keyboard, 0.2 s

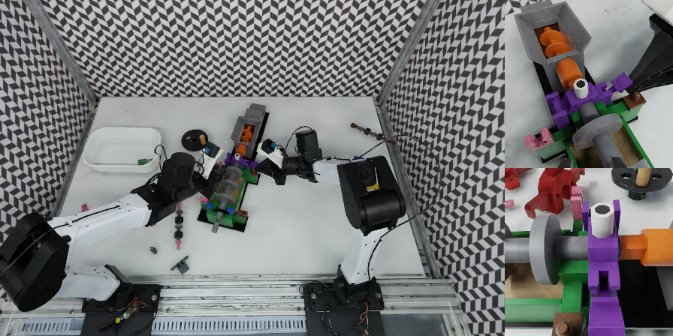R 28 809 493, -88 44 19, 23 4 97, 0. L -88 734 440, 55 49 67, 77 0 -64, 22. Camera 880, 1 85 52, 100 -1 0

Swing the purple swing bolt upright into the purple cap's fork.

R> a8 r6 w1 L> x1
